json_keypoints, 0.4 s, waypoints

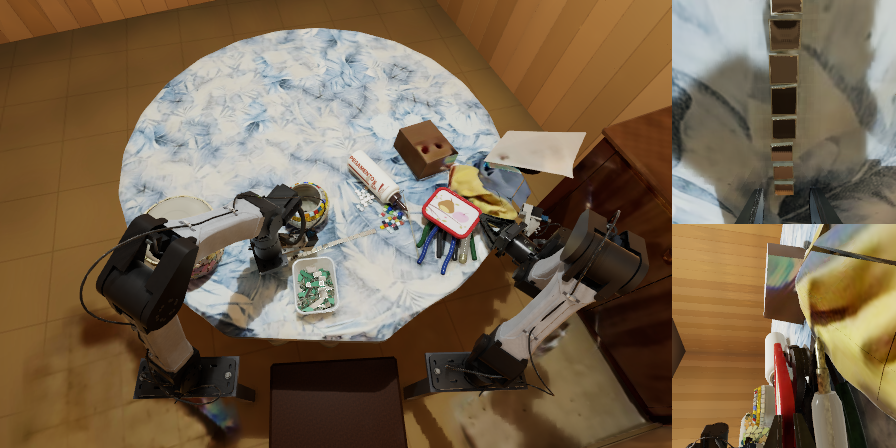R 346 -378 55, 79 60 -11, -1 -16 -99, 8. L 250 143 13, -2 2 -100, -94 -34 2, 28. Camera -88 17 867, 46 -3 -89, -2 -100 2
{"right": {"points": [250.8, -449.5, 68.4, 346.3, -375.6, 69.2, 346.0, -380.1, 41.6]}, "left": {"points": [253.2, 141.3, 133.3, 227.7, 135.2, 13.8, 273.2, 151.8, 13.0]}}

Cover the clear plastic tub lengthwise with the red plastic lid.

{"right": {"points": [251.1, -439.7, 118.3, 346.5, -366.1, 116.1, 346.3, -369.6, 94.6]}, "left": {"points": [251.5, 141.5, 193.4, 225.7, 134.4, 73.5, 275.2, 152.6, 73.3]}}
